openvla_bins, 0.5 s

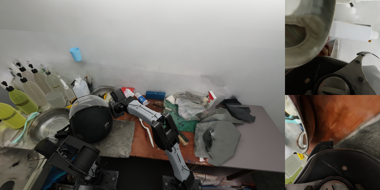R -201 112 849, -55 30 78, 38 92 -9, 47. L -437 205 765, -8 -55 83, -7 -83 -55, 47. Camera 837, 3 -68 -73

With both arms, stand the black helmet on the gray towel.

130 129 131 128 131 128 193 127 129 128 127 128 126 193
